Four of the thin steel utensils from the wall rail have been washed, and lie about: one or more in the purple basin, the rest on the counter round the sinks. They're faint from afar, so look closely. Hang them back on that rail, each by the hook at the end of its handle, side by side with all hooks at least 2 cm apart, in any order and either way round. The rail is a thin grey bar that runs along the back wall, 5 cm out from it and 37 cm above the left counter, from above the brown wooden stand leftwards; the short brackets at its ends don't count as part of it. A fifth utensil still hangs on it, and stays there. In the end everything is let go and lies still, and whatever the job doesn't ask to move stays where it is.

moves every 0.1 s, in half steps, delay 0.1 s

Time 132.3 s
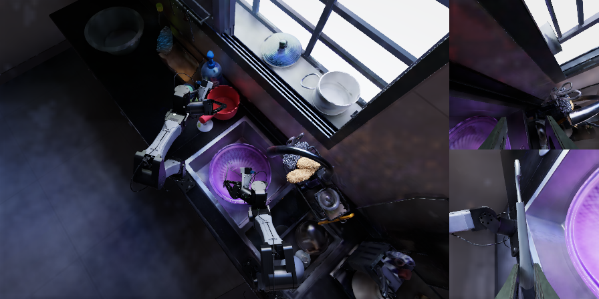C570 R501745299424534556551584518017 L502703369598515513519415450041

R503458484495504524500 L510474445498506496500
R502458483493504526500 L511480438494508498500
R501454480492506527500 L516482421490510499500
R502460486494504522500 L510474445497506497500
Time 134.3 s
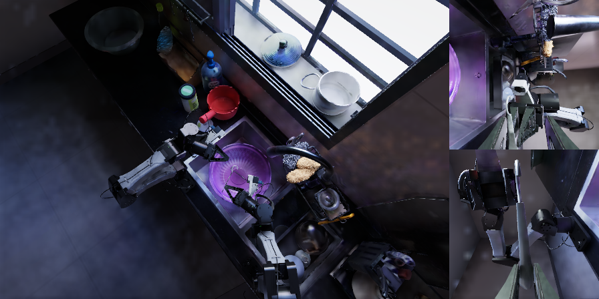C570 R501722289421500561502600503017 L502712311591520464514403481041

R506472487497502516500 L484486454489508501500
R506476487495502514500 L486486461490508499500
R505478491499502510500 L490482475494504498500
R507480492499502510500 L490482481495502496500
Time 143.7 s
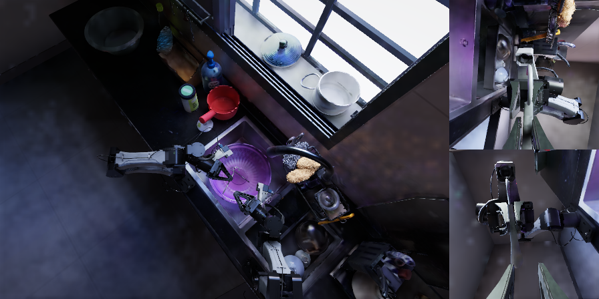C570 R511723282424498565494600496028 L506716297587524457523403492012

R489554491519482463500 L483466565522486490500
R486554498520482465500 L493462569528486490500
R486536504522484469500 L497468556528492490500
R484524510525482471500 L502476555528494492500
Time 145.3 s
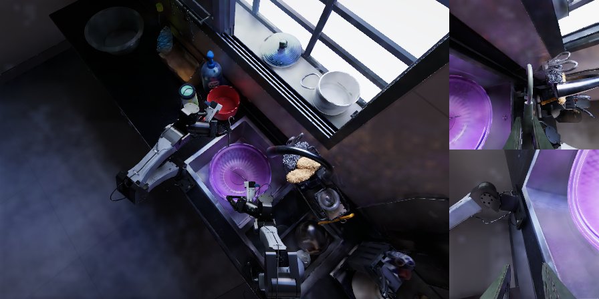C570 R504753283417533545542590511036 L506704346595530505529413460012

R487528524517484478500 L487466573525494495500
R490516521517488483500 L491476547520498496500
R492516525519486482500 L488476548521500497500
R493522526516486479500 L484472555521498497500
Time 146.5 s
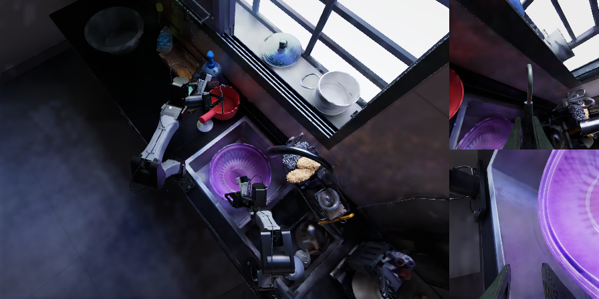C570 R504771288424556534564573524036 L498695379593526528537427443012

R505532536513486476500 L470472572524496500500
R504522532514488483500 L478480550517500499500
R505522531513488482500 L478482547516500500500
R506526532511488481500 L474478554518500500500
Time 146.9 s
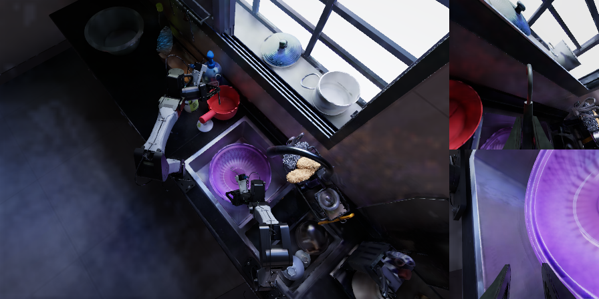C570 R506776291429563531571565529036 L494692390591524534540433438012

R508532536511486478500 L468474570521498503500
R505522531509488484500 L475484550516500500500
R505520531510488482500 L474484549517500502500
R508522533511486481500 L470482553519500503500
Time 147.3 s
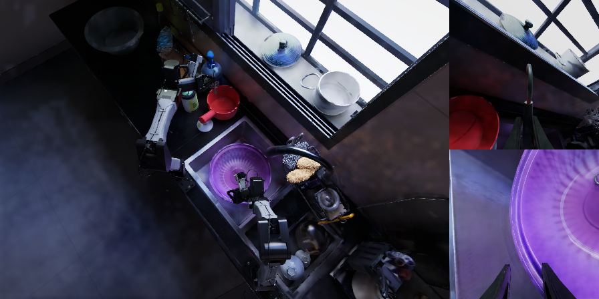C570 R508782293435570528575557532036 L489690401589522539544439434012

R511530536511484478500 L462478571521498503500
R508522528509488484500 L472486550517500502500
R509520529509488484500 L471488549517500502500
R511520530509486484500 L467484553519498503500
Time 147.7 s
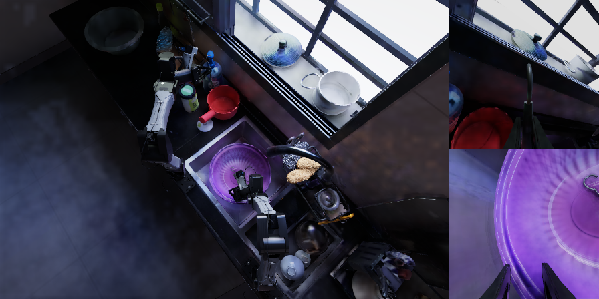C570 R510786296441576526579549537036 L484688411587520544547446431012

R512526535510484479500 L458482567521496503500
R508520528509486484500 L468490549516498503500
R510520528509486484500 L466492548516500503500
R511520530507484482500 L461488554520500504500
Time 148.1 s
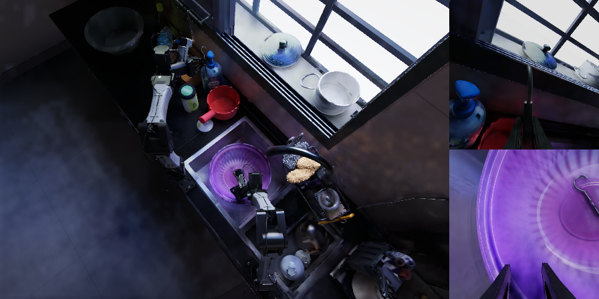C570 R513791298447582523581540543036 L478686421585517549551454428012

R514524533507482480500 L451484566524496505500
R508516528507486485500 L462494547516498503500
R510516528509486484500 L463494545517498504500
R510518528507484482500 L458490551520498504500
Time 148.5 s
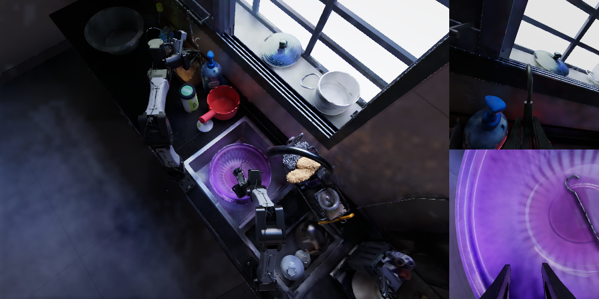C570 R515794301454586521582532548036 L472684431583514554555463425012

R515522532507482480500 L448488563523496507500
R509516526506486487500 L458498545514498505500
R512516529507484485500 L459500547516498506500
R516518530504482483500 L458494554522498506500
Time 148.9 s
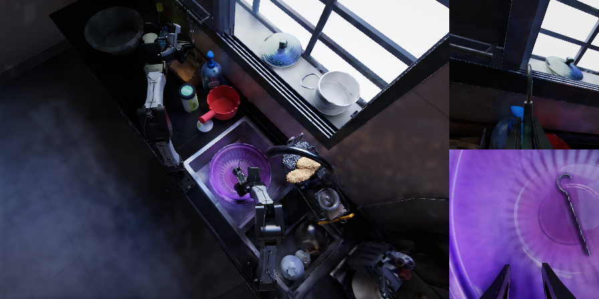C570 R518797303461590518581524554036 L465682441580511559559473424012

R519518533506480481500 L454494558523498507500
R527520536506478478500 L452504564520496507500
R531520538507478477500 L455508570520496507500
R525516535506480481500 L466506555516498506500
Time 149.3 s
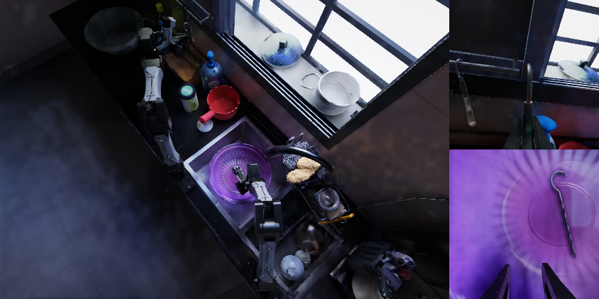C570 R522800306469594515577516562036 L458680452578505563563486423012

R529514533504480480500 L474512557513498506500
R531512535503480481500 L481510558513498506500
R525510532505484486500 L485512548510498504500
R526510531503486487500 L492520543506496502500
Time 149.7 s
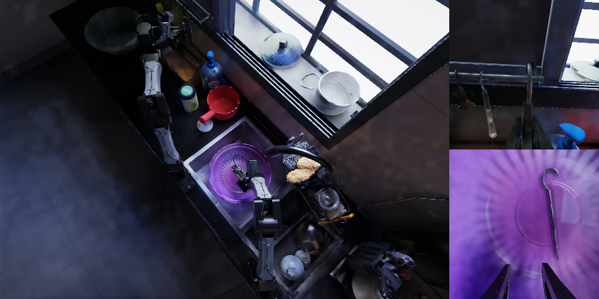C570 R525802310477597512572508569036 L455680461577502563563494423012

R527508526502488489500 L497520540
R529508528504490490500 L500516540503496503500
R523506523504494493500 L498516530
R520506520502494494500 L502518525
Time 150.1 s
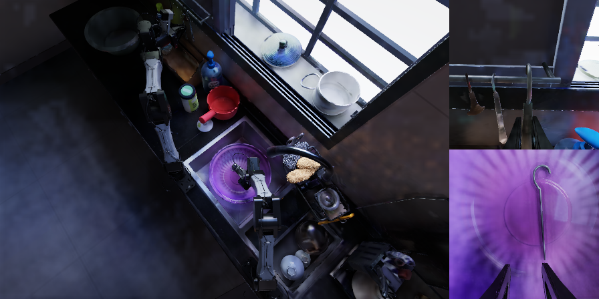C570 R528803312483598511568504573036 L454681466576501565565496424012

R517506517501496496500 L506518524
R517506520501496496500 L509520526
R520504520501496496500 L509524526
R520504520501496496500 L509526523
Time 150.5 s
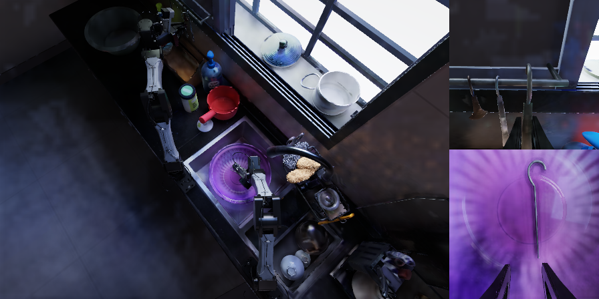C570 R530803313485598510566502575036 L455682468576501565565497424012

R520504520501496496500 L509524523498498499500
R515504519 L506522518
R511504515 L504518514
R508504512 L501514511
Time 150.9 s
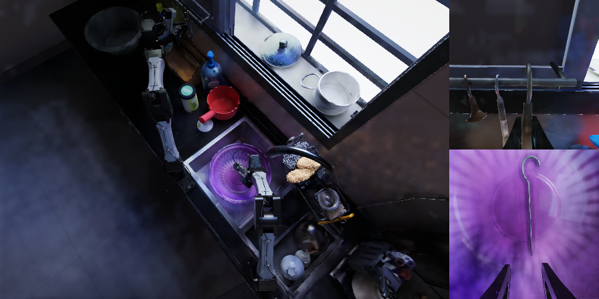C570 R532803314488599509565501576036 L456683470576501565565498424012

R506504511 L499514510
R505504512 L499514510
R505504512 L501514508
R503504508 L501514508
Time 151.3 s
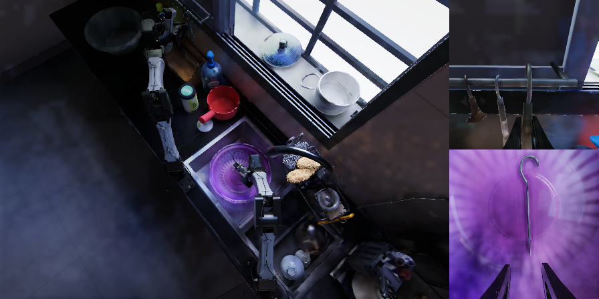C570 R532804315488599509565501576036 L456683470576501565565498424012

R502502507 L501514508
R502502507 L501514508
R503502505 L501514508
R502502507 L501514508
R502502507 L502512507
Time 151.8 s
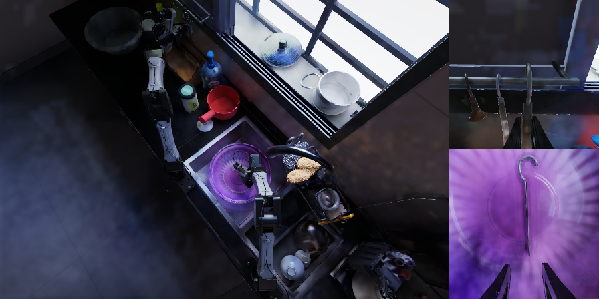C570 R532804315488599509565501576036 L456684471576501565565497424012

R502502507 L500504503
R502502507
R502502507
R502502504
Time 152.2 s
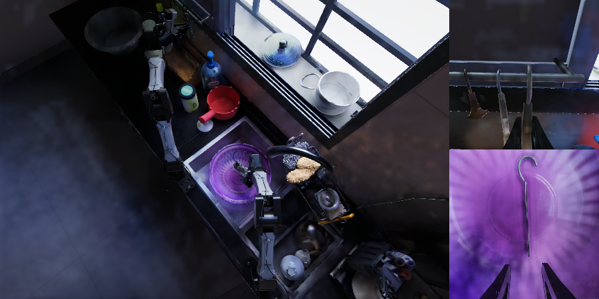C570 R532804315488599510565501576036 L456685471576502565565497424012

hold
hold
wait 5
R497504503 L503500503
R497510503502498501500 L506500505
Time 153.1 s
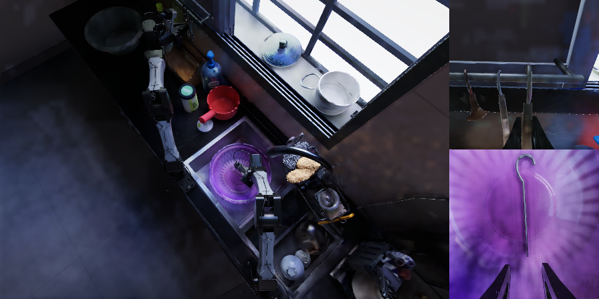C570 R533804315488599510565501576036 L456685471576501565565497424012

R497522503500496500500 L512502511
R496532505 L517506514
R495542509502494501500 L521512518
R494546510 L524516521
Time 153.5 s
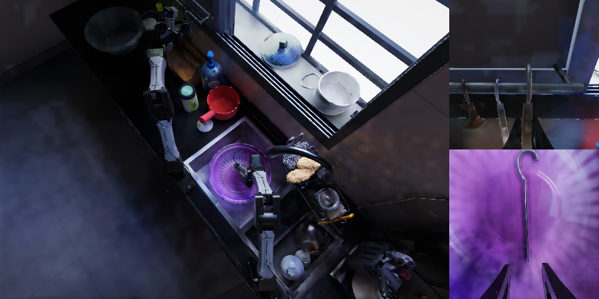C570 R532809315487599508564502577036 L459683473576500565565498424012

R492542509 L523522520
R492538509 L518528519
R492530509 L511532515
R492524509 L505532512
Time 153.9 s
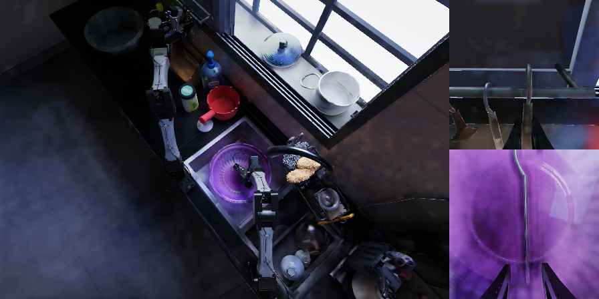C570 R532817316487599508563502578036 L463686475576501565565498424012

R491516508 L503530508
R493520499 L503534505
R494520495 L503540505492500501500
R494520492 L503546505489500501500
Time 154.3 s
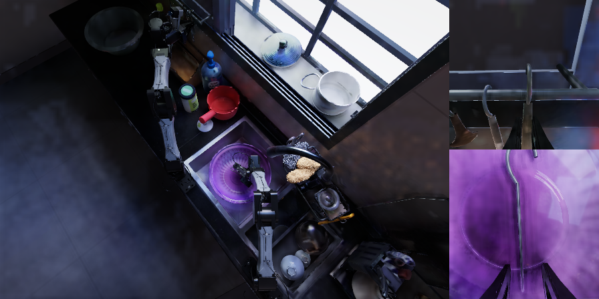C570 R532817318486599510563501578036 L463686476576499565565500424012

R494520492498498499495 L502542504490500499500
R494520489498498499495 L500542506490500499500
R494520489497498497490 L500540506490500499500
R493520486496498499490 L502536504490500499500
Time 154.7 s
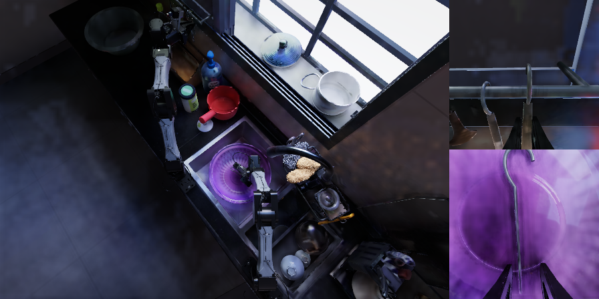C570 R532817319486598511563500578028 L463686476576499565565500424012

R495520485496498499490 L502538504490500499500
R493520483496498499490 L502536504490500499500
R493520483496498499490 L502536504490500499500
R493518483496498499492 L502536504490500499500
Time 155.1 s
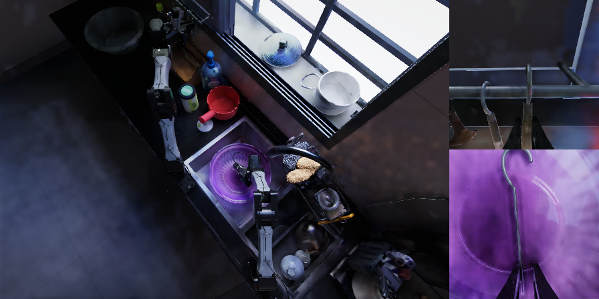C570 R532817319486598511563500578012 L463686476576499565565500424012

R493518483496498499494 L502536504490500499500
R493518483496500499495 L502536504490500499500
R493518483 L502532504492500501500
R493518483 L500522503
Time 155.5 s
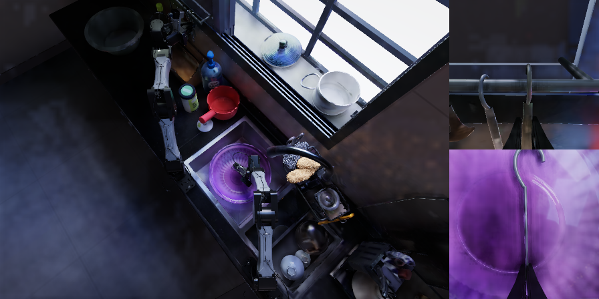C570 R532817319486598511563500578003 L463689476576501565565498424012

R495518485 L499514502
R493518483 L499510502
R496518483494500498505 L499510502
R496518483 L499510502
R498518485 L499510502
R498518485 L499508502
R498508485 L499508502
R498498485 L499508502
R499476486 L499508502
R499452489 L499508502
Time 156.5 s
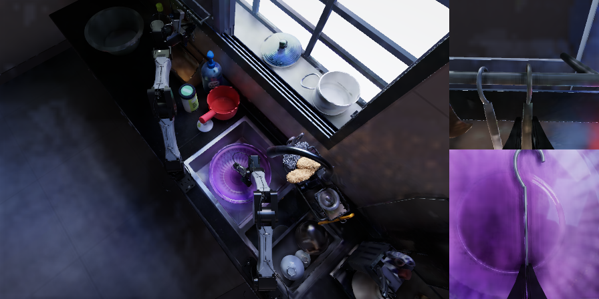C570 R532817318486598511563500578003 L463690476576501565565497424012

R499452492 L500508500
R499436502 L500506500
R498422509507500498500 L499506502
R498414514510500498500 L500504500
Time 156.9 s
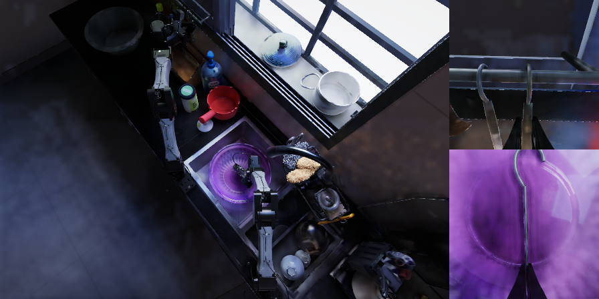C570 R532816314486599505563505578003 L463690476576502565565496424012

R499416523513500498500
R499420520510500498500
R498428514507500498500
R498432514510500498500 L500504500
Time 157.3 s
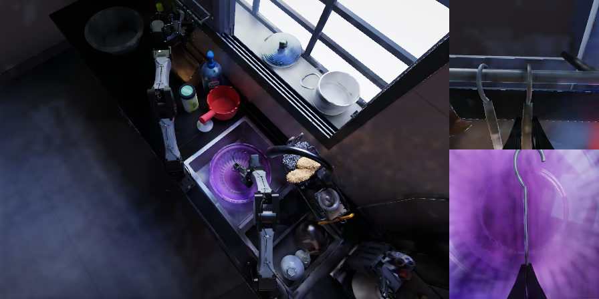C570 R532811314486599505563505578003 L463690476576502565565496424012

R497430521513500498500
R497430521510500498500
R497430519510500498500
R497432521511500499500
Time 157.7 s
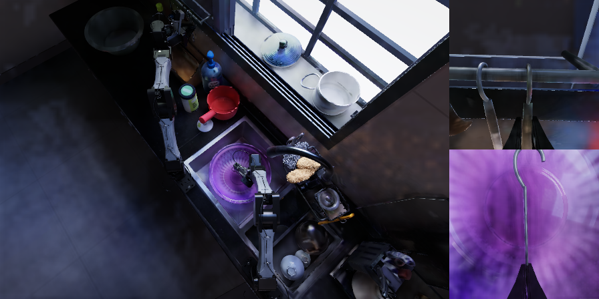C570 R532808314486599504563506578003 L463691476576502565565496424012

R498432527513500498500
R496434526513500498500
R496438526513500498500
R498440527514500499500
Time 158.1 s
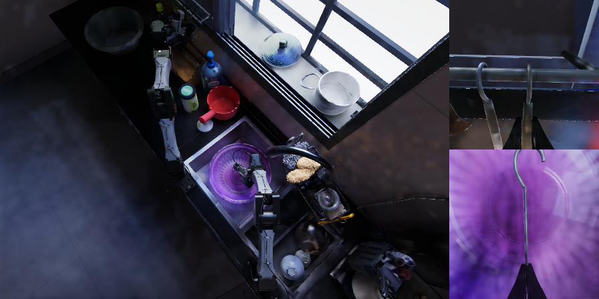C570 R532807314486599504563506578003 L463691476576502565565497424012

R498440527514500499500
R498440527513500498500
R497440524513500498500
R498440527514500499500
R496440526513500498500
R496440523513500498500
R496440526513500498500
R499442526513500498500
R499442526513500498500
R499442526513500498500
R499442526513500498500
R496442526513500498500
R496442526513500498500
R498442527513500498500
R499442526513500498500
R498442527514500499500
R498442527514500499500
R497442524513500498500
R496442523513500498500
R496442523513500498500
R499442523513500498500
R499442523513500498500
R499444523513500498500
R497444521513500498500
R497432524513500498500 L498500499500500500514
R497418524513500498500 L498498499500500500510
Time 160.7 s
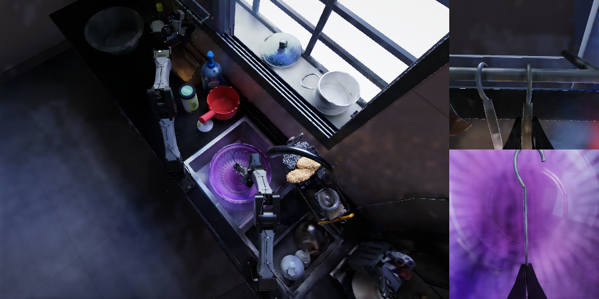C570 R532807314486599504563506578003 L463691476576502565565496424017

R493400529514504499500 L498494499501500498505
R491386535517506502500 L498478499
R487382542522512506500 L489478491506500500500
R483384544523516510500 L479474484507500501500
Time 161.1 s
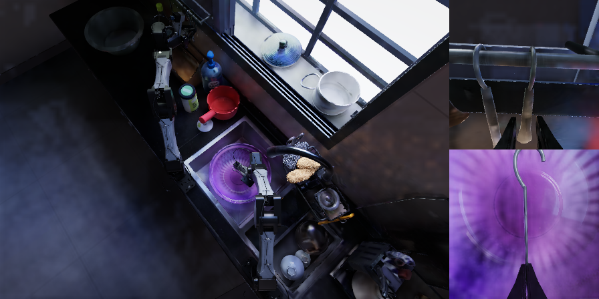C570 R532799315486599506564505577003 L463694477576504565565494424022

R475392541524520515500 L461468463506500500500
R468402536524524518500 L448444441510502501500
R468420531521524518500 L449422416510502501500
R470434522517524520500 L463404399510502501500
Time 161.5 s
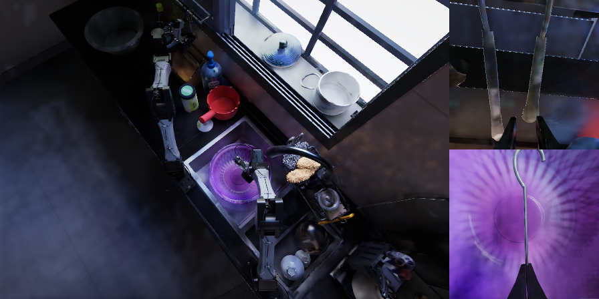C570 R530791320481597517571502571003 L458703472575509565566486426022

R470444516515522519500 L485402399510506504500
R470444516514520517500 L513420406506508502500
R470440516514518517500 L528444410500508503500
R469436521515518519500 L536464412496506502500
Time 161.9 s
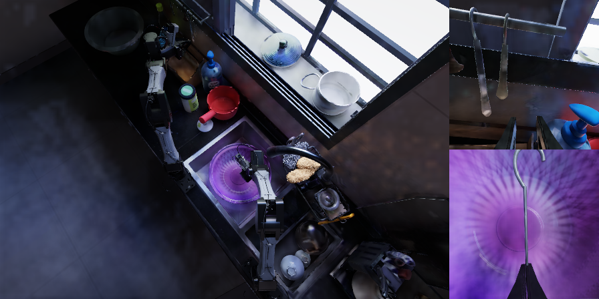C570 R528791322476595523577504564003 L458698457577512563564481426022

R473436516514514515500 L527458439503504503500
R473436516514514515500 L534456440505506504500
R471436518515514516500 L538462435502506504500
R470436519515516519500 L543468426499504504500
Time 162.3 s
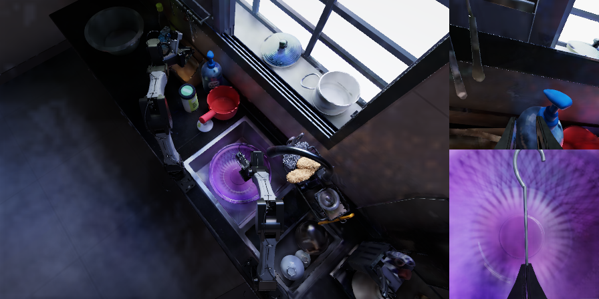C570 R526789324473592528581506558003 L463702447579518559562474426022

R474438515514512515500 L532458445506502505500
R474434515514514515500 L529460446506502505519
R473432516515514516500 L528470440503500505520
R470426519515516519500 L535478430498502506509
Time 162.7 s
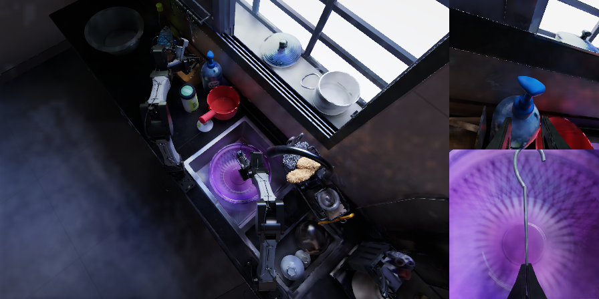C570 R524788326470589533585509553003 L469705437580524555560469427041

R474430515512512516500 L525466450503500505500
R474430515512512516500 L522466450506500505500
R474430517515514516500 L521474442503500505500
R473426519515516519500 L530484428499502504500
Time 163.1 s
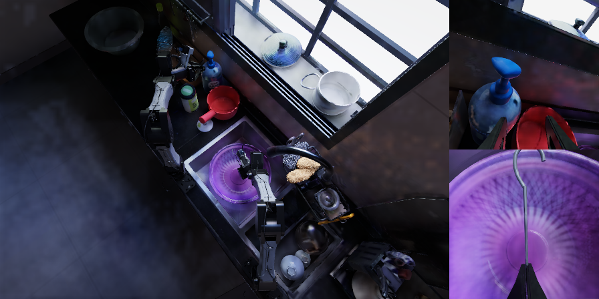C570 R523786328467586539587512547003 L475708426580529552559463428041

R475430513512512513500 L522470450506502505500
R475428513512512516500 L521472449506500505500
R476426516515514516500 L520478443505500504500
R474424517515516519500 L528486429499502504500
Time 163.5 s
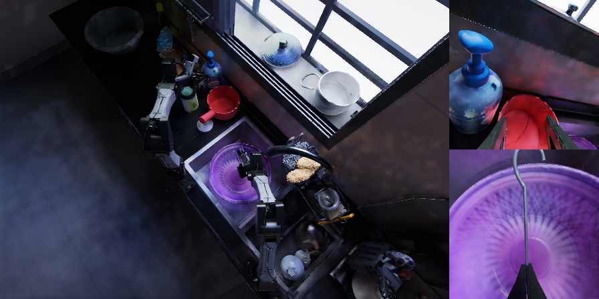C570 R521783330465583544589516542003 L479711416581534548559461429041

R478428513511512515500 L519476450
R477428512512512516500 L518476452503500503500
R477426514514512517500 L519484445500500503500
R476424516515514519500 L526490430497500503500
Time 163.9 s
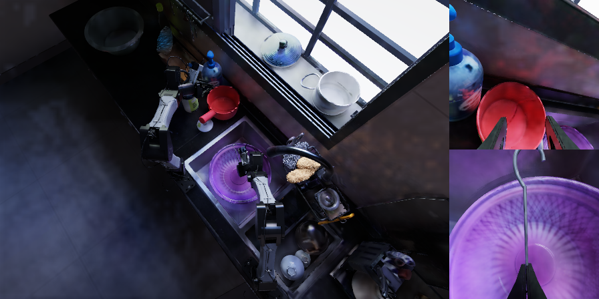C570 R520781331463579549591520536003 L484714405581539543558458430041

R480428511514512515500 L519480453
R478428510512512516500 L518482455502498501500
R480428511512512516500 L519490448496498502500
R477424514514514517500 L524496433493500502500
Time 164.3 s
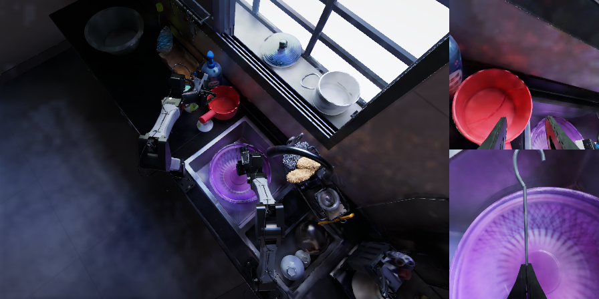C570 R519779333462575554592524531003 L488717395581543539557455431041

R478428510514510515500 L515482455
R479428509512510516500 L514486457500498500500
R481428510514510517500 L515496449497500500500
R480426511515512519500 L521504433493500502500
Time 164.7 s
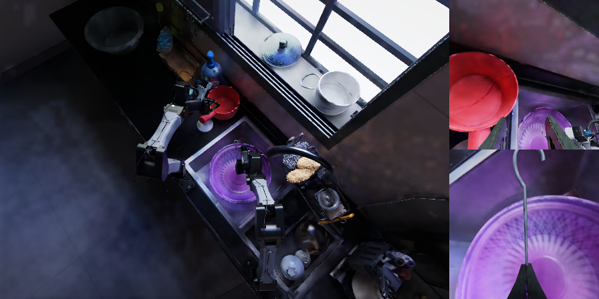C570 R517777335461571559592529527003 L492721384581547535556452432041

R481428507512510516500 L514492457
R479430506511510515500 L510494458497498500500
R481428507514508515500 L509504453494500500500
R481428510514510515500 L513512437492502501500
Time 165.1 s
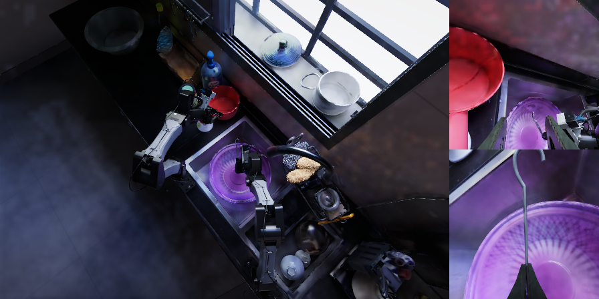C570 R516775336460567563591534523003 L494726373581551529556449434041

R483432507512508513500 L509498460
R482430506512508513500 L506502463494502500500
R482430506512508513500 L507512456492502501500
R483428507512508513500 L509522441489506501500
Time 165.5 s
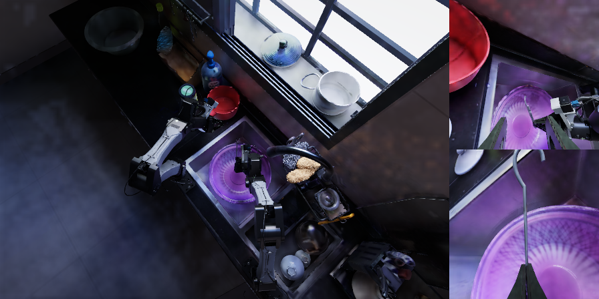C570 R516774337459564565590538520003 L496731364581555522554446436041

R485430505512506511500 L506506460493502499500
R485430505514506512500 L508510467493502499500
R485430505514508512500 L512520462492504501500
R485428505514508512500 L514528454489506501500
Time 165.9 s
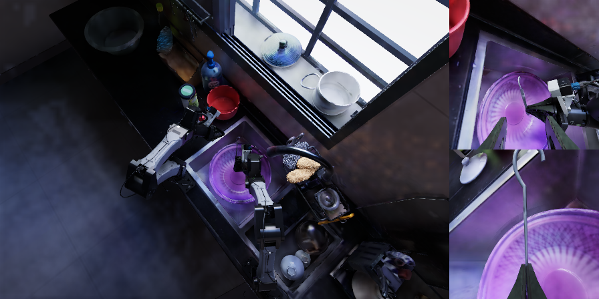C570 R515772338459560568589541517003 L497739354580559512553441439041

R485430505512508511500 L519524466493504499500
R486430507513506509500 L524516481497502497500
R488430505513506509500 L525512490497500497500
R489434504512506508500 L521508494
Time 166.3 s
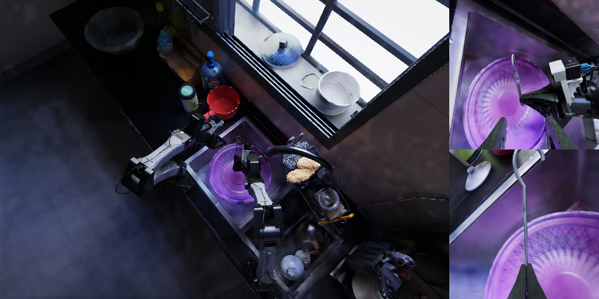C570 R514771338458558570588545516003 L500746347579561505550439439041

R490434502510506506500 L520506501498496499500
R489434504512506505500 L519500506
R490432505512504505500 L519496509
R492432506513504503500 L519494509
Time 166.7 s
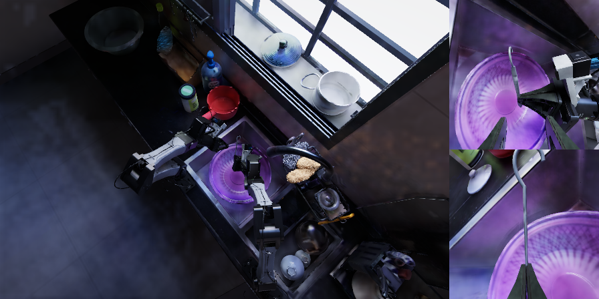C570 R513771338458557571587547515003 L502749345579561503551438440041

R493434505513504503500 L516492512500496497500
R493432505514506505500 L516492512
R493434505514506505500 L519490511504496495500
R493436505512506505500 L519486511505496494500
